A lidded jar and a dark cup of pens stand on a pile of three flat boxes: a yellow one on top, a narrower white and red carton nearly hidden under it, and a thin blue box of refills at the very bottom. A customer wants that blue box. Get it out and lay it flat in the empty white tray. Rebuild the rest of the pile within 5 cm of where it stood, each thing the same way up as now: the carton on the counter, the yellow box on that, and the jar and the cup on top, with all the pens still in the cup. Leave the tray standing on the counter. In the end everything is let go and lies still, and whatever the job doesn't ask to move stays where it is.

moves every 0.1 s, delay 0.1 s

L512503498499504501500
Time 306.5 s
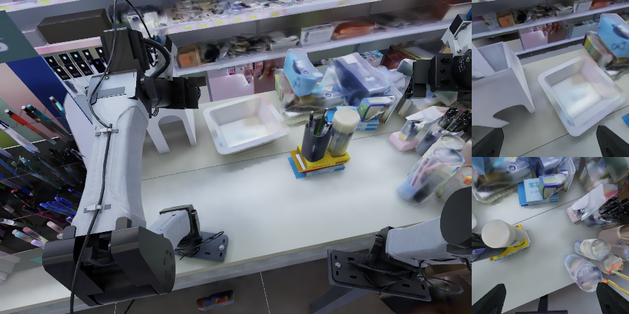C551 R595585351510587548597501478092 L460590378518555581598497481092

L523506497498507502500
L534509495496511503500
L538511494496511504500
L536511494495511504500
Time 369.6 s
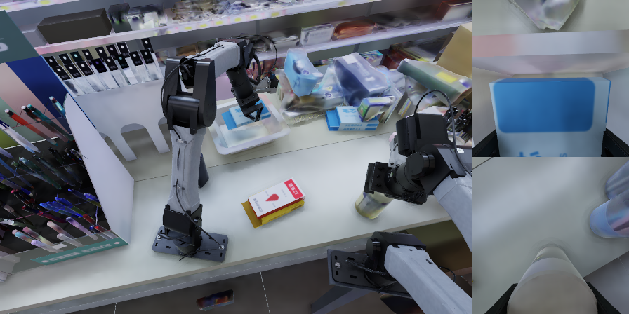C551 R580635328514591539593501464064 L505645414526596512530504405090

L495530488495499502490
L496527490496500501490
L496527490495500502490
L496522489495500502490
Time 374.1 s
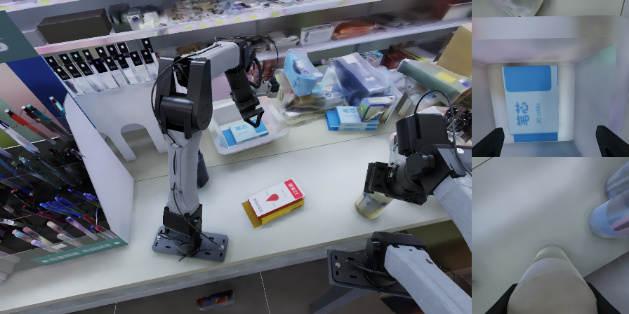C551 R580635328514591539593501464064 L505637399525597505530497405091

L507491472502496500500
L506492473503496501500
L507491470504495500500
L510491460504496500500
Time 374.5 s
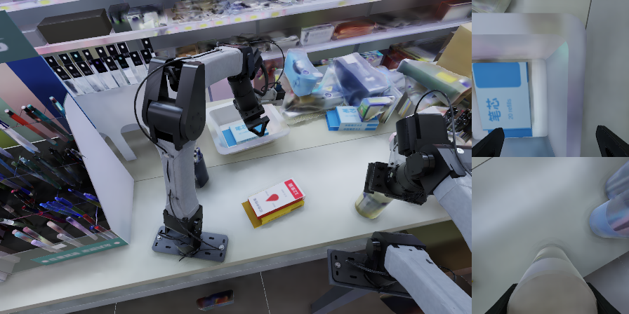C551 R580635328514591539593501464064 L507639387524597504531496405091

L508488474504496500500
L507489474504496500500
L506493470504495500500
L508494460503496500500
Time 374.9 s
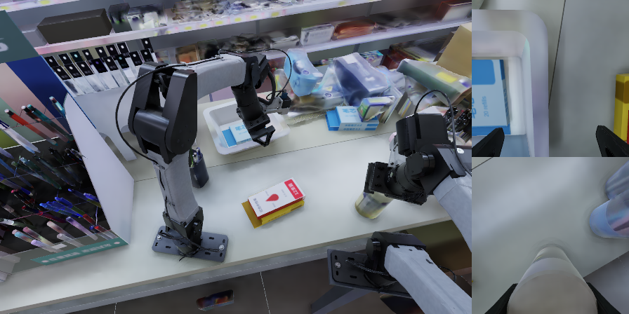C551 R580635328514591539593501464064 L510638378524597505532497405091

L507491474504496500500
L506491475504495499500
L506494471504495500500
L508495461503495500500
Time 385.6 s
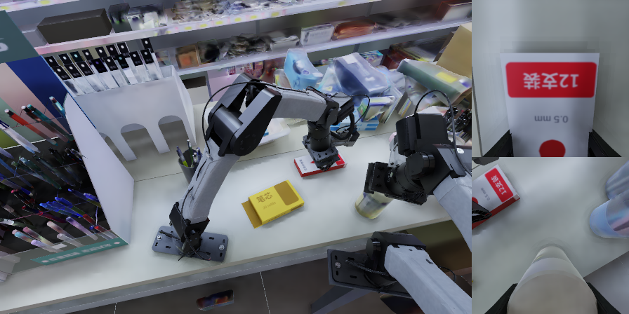C551 R580635328514591539593501464064 L558661368525597505522499403065

L502498503
L501498502
L501498502
L501498501
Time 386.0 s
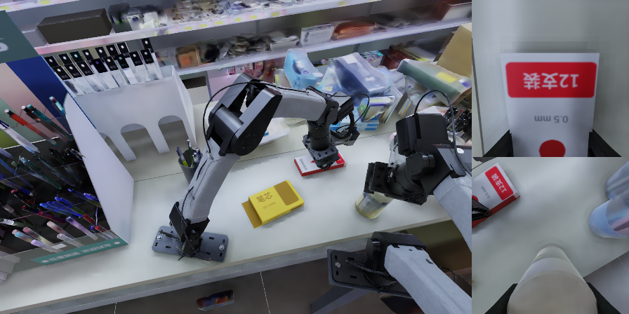C551 R580635328514591539593501464064 L558661369525597505522499403065

L501498501
L501498500
L501498500
L501498500
L501498500
L500498500
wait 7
L500499500501500499529
L500498500501500499529
L499499499500500500518
L497500498
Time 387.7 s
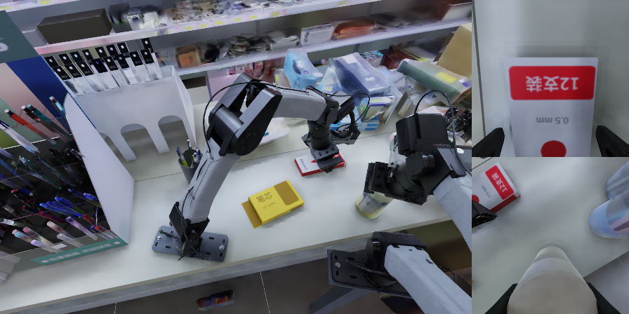C551 R580635328514591539593501464064 L559660369526596506522499403091

L497500498
L497500498
L497500498
L497500498
L497487498
L498473498
L493455493503499499500
L491440489507497497500
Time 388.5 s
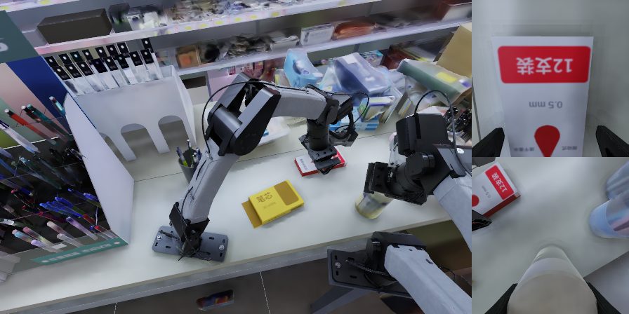C551 R580635328514591539593501464064 L555658367521598502523497403091

L483449482509496497500
L476472474509495499500
L470497468506495503500
L478507477504495504500
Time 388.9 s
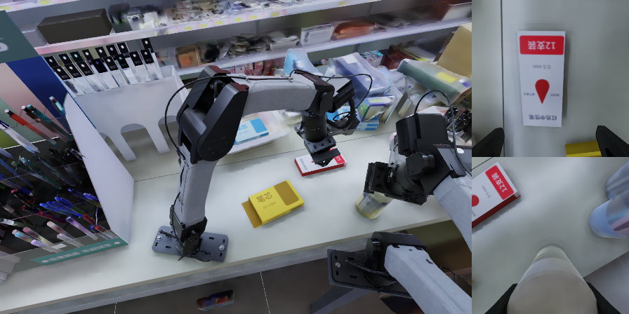C551 R580635328514591539593501464064 L547643360525596512525506403091

L479505479505494503500
L478502478507494502500
L472502472507494502500
L480500479506494501500
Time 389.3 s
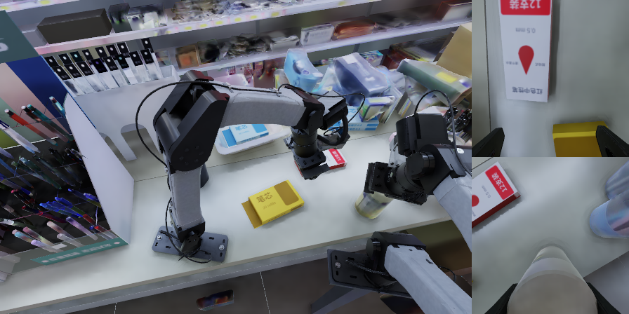C551 R580635328514591539593501464064 L538644351521596517528511405091

L479502480506494501500
L477504479507493501500
L473505475507493502500
L480503481507494501500
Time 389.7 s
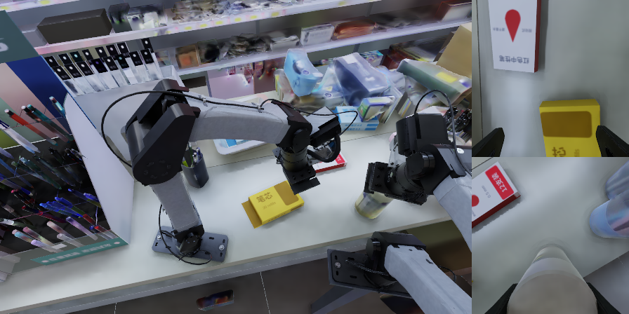C551 R580635328514591539593501464064 L529645343518596524530517406091

L483502485506493501500
L485503488506494501500
L486503488505494501500
L487503490504495501500
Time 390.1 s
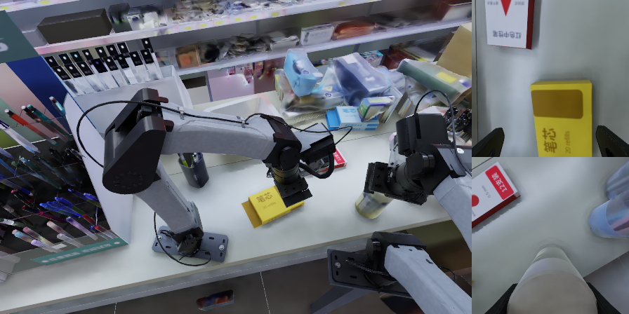C551 R580635328514591539593501464064 L524645338517594529533522408091

L489503492503495501500
L490504493503496502500
L491504494503497502500
L491504494502497502500
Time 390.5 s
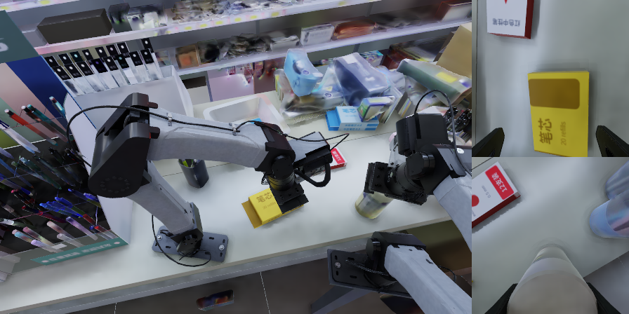C551 R580635328514591539593501464064 L522645335517593532536524410091

L491503494502497502500
L492503494502497502500
L494504496502498502500
L496504498502498501500
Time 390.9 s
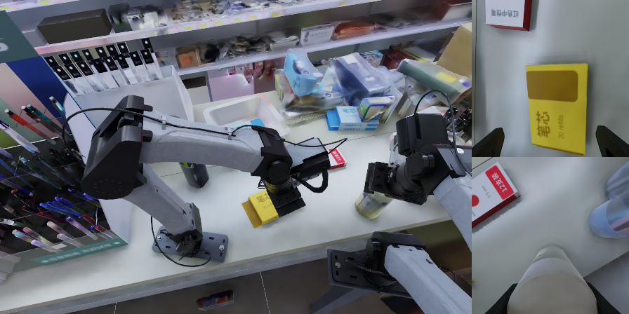C551 R580635328514591539593501464064 L519645333515593533537526411091

L497503499
L498503499
L499502499
L499503499
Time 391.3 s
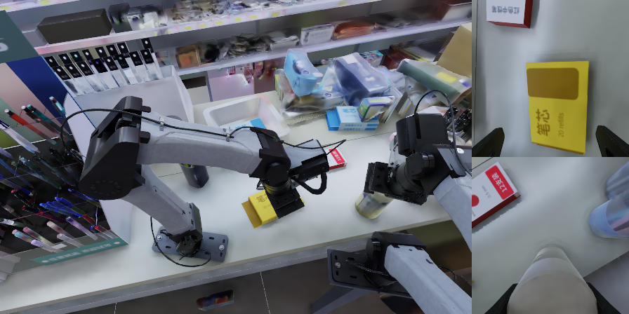C551 R580635328514591539593501464064 L519645333515593534537527411091

L500503500
L500502500
L500502500
L500502500
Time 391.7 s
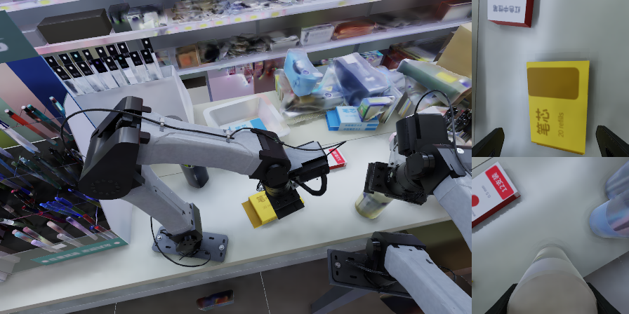C551 R580635328514591539593501464064 L519645333515592535538527412091

L500502500
L500502500
L500502500
hold
hold
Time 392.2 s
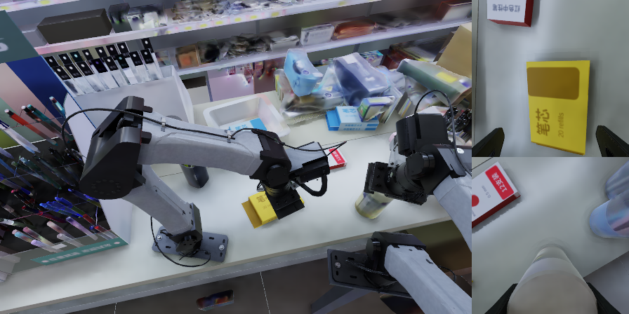C551 R580635328514591539593501464064 L519646333514593535538528412091

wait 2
L500503500
L500506499
L500509499
L500510499
L500509499
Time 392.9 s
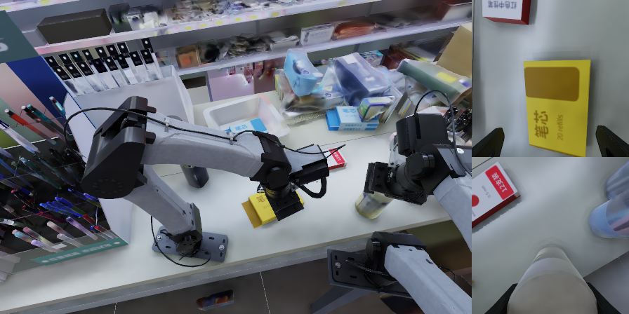C551 R580635328514591539593501464064 L519648333514593535538528412091

L500507499
L500507499
L501507499
L500509499
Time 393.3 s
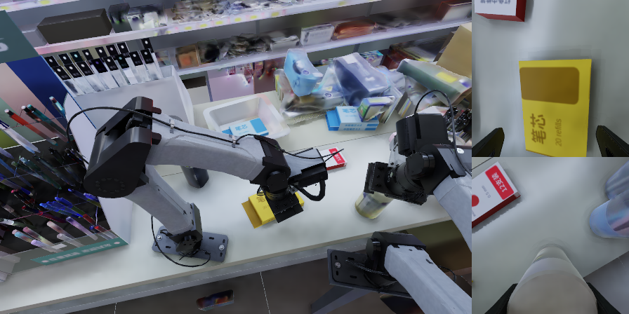C551 R580635328514591539593501464064 L518651333514593535537528411091

L500509499
L500509499
L500507499
L500507500
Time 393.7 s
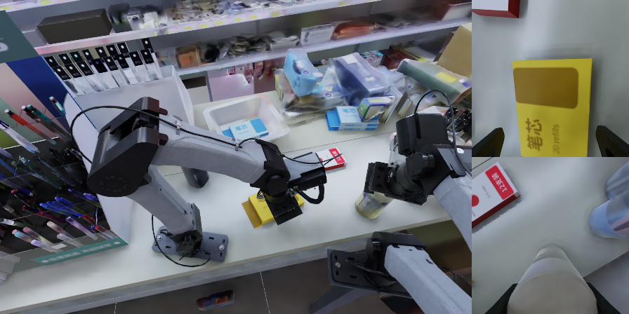C551 R580635328514591539593501464064 L518653333514593535537528411091

L500508500
L500508500
L500509500
L500508500
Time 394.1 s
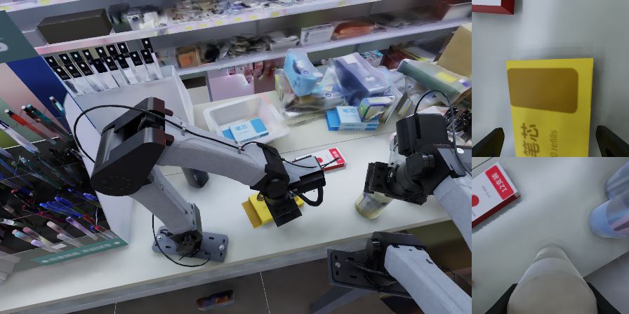C551 R580635328514591539593501464064 L518656333514593535537528411091

L499507501
L499505502
L498503504
L497501507
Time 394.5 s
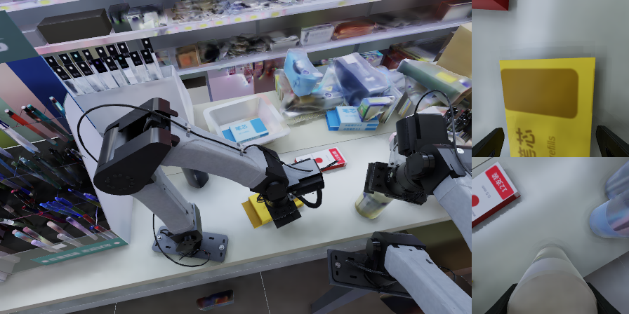C551 R580635328514591539593501464064 L518658333514593535537528411091

L497500507
L498501508496500499500
L498502506493501497500
L499505504488501495500
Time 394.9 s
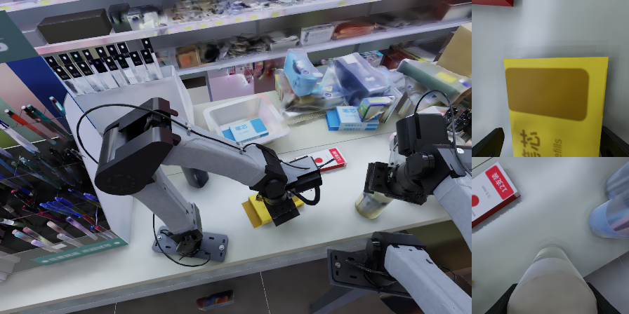C551 R580635328514591539593501464064 L517659335514593533539526412091

L500506501485502493500
L500504500488503494500
L501504497486504493500
L503504497484504491500
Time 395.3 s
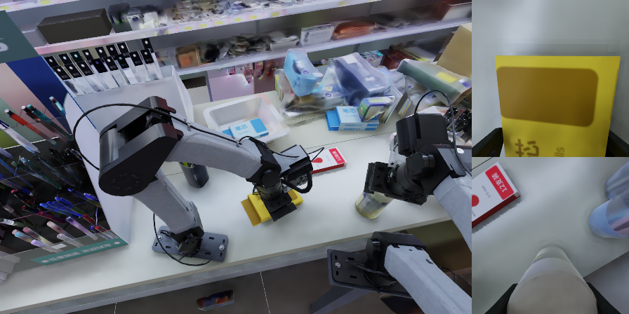C551 R580635328514591539593501464064 L516661336517596522541513410091

L503502496487503492500
L504500495492504495500
L504499495495504496500
L503498497497503497500
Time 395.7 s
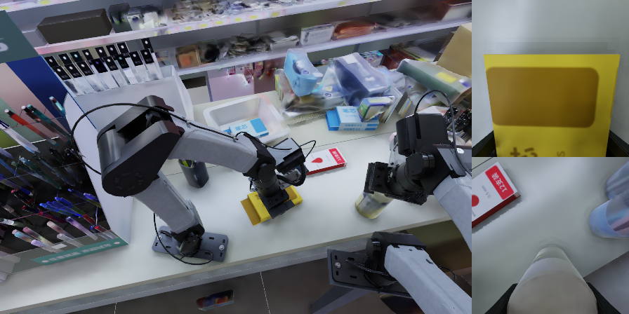C551 R580635328514591539593501464064 L516662336521597513541503409091

L503498499498502497500
L502498499498502497500
L502498499498502498500
L502498499
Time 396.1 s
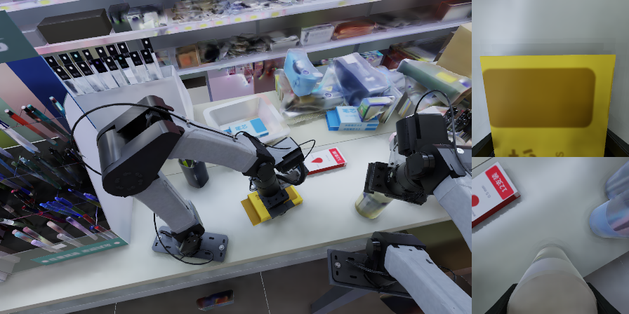C551 R580635328514591539593501464064 L517662336523597511540501408091

L502498499
L501498500
L501498501
L501498501
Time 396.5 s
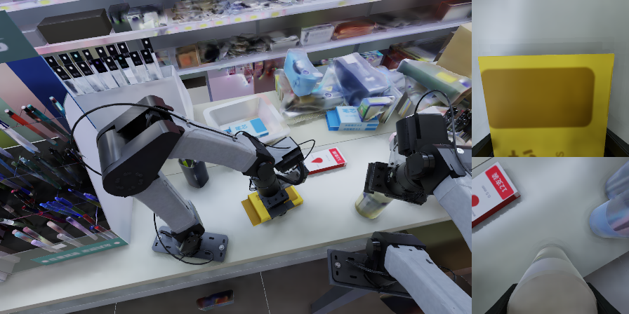C551 R580635328514591539593501464064 L517662335523597510539500408091

L501498501
L501498501
L501498501
L501498501
L501498501
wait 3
L500499501501499500479
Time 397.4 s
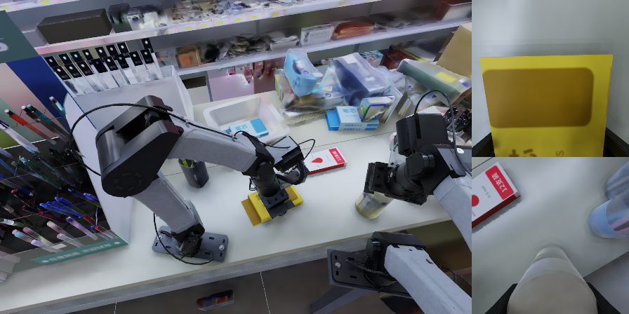C551 R580635328514591539593501464064 L517662335524597510539500408091

L500499501501499500479
L500499501501499500485
L501499501500499500485
L501499500500500500485
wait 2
L501488500
L501476500
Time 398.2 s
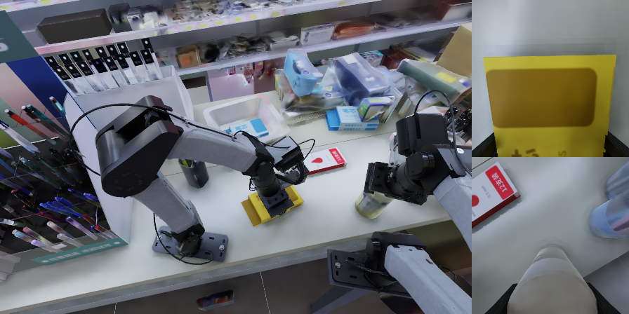C551 R580635328514591539593501464064 L516661335523597509539500408087

L515464511501501498490
L530457522502503496490
L537468530502505496490
L535486530501507499490
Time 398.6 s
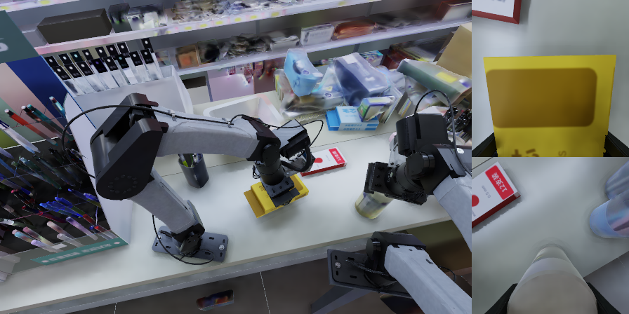C551 R580635328514591539593501464064 L523647340526596512539501408087

L530500527499509503490
L530504526498510503490
L534503528498510501490
L534503528499510500490
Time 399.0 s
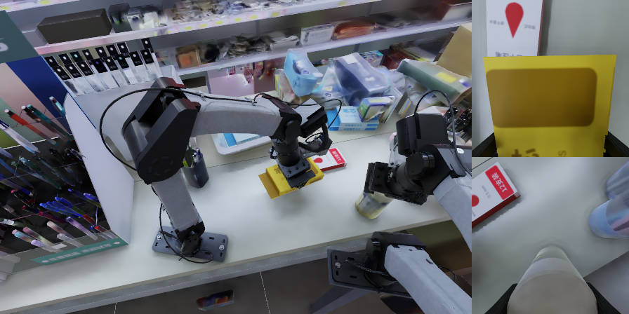C551 R580635328514591539593501464064 L532646348525596510534501406087

L534504527498510501490
L533505527498510501490
L534506527498509500490
L533508527499509500490
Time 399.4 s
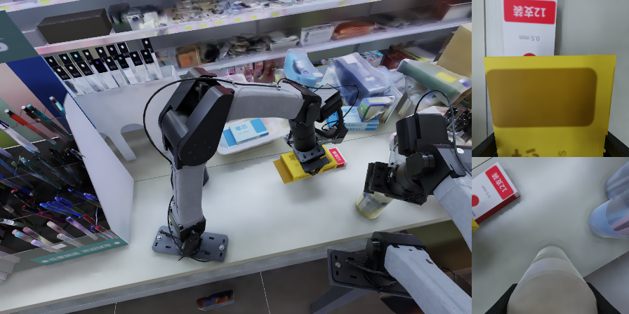C551 R580635328514591539593501464064 L545645359525596508527501404086

L531510526498509501490
L527512523498508501490
L518512515498507501490
L512517510498506500490
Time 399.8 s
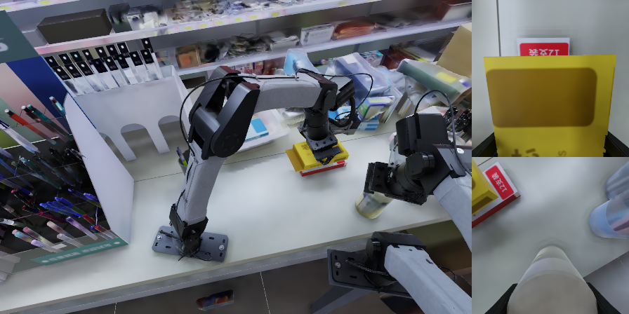C551 R580635328514591539593501464064 L554646367526596506521501402086

L510520507498505500490
L509523507498504501490
L509523508499503500490
L509519507499503500490
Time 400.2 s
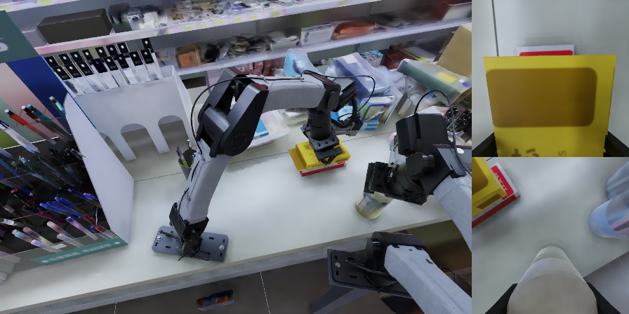C551 R580635328514591539593501464064 L556649368525597505519500402086

L507515506499503500490
L505515505
L503517503
L503519503
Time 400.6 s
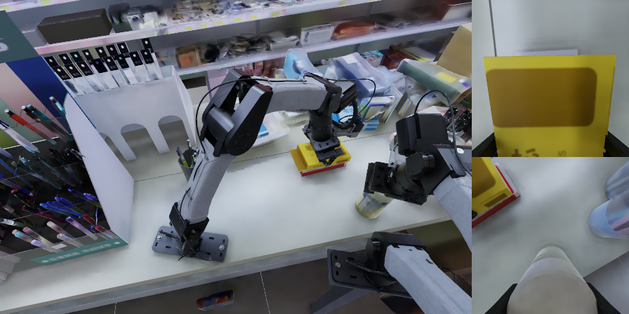C551 R580635328514591539593501464064 L557651369525597505518501402086

L501522502
L499523501497502501490
L497522499497502502490
L496522498496502503490
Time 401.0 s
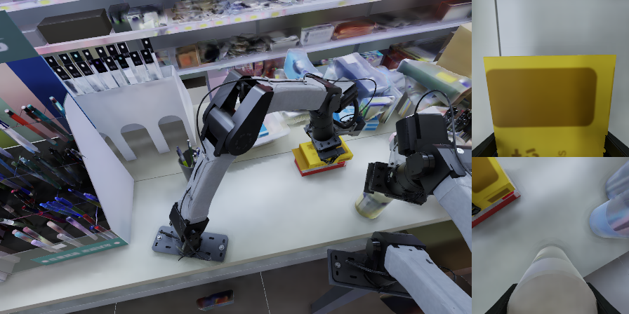C551 R580635328514591539593501464064 L559651370528596507517502402086

L495522497496502503490
L496522497496502503490
L496521497496502503490
L496518497497501503490
L497511498
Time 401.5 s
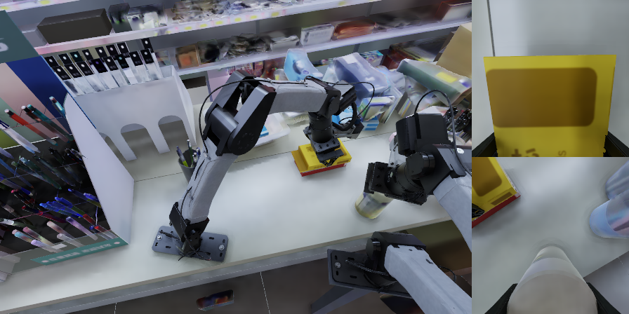C551 R580635328514591539593501464064 L558654369526596504517500401086

L499503500
hold
hold
hold
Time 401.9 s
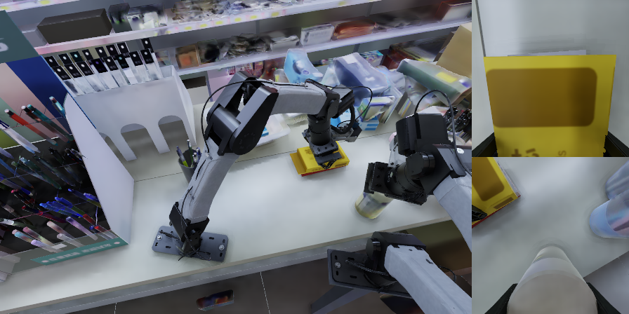C551 R580635328514591539593501464064 L558656369525597503516499401086

hold
L500500500500500500514
L500500500500500500507
L500500500500500500505
hold
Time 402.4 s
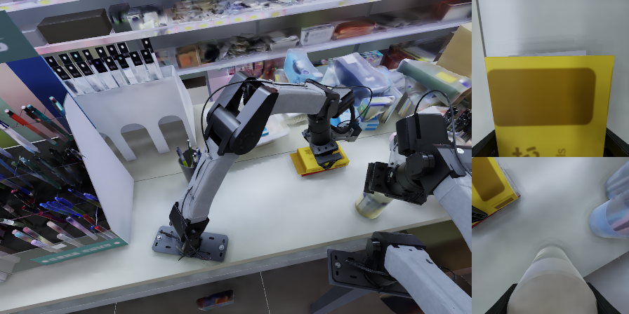C551 R580635328514591539593501464064 L558656369525597503516499401091

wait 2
L500494501
L500488502
L500482504
L503476507
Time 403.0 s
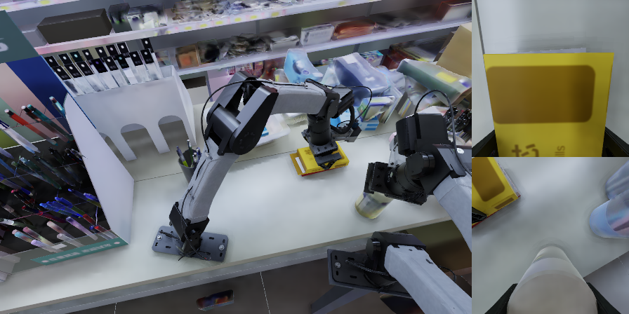C551 R580635328514591539593501464064 L557656369524597502516498401091

L505472507502500497500
L505471506502500497500
L499462502502499497500
L495452500503498496500
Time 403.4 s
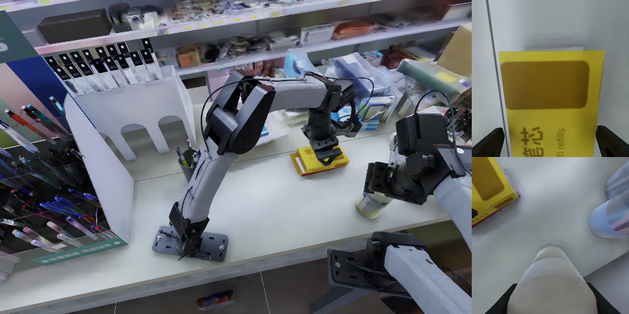C551 R580635328514591539593501464064 L556651370522597501517498401091

L496455501504498495500
L489452500506495492500
L478455497507492492500
L466459493506489493500
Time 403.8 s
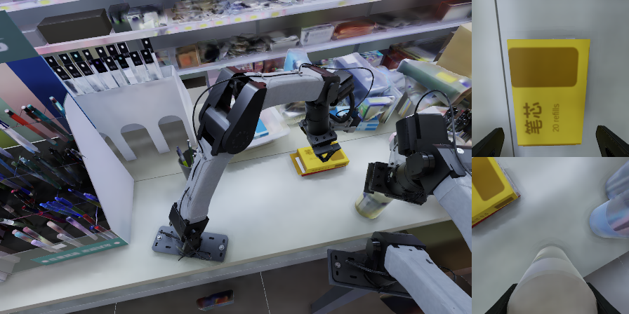C551 R580635328514591539593501464064 L551643368524597503519498402091

L474469495504490495500
L472475497504489496500
L467480496504488496500
L458479494505487496500
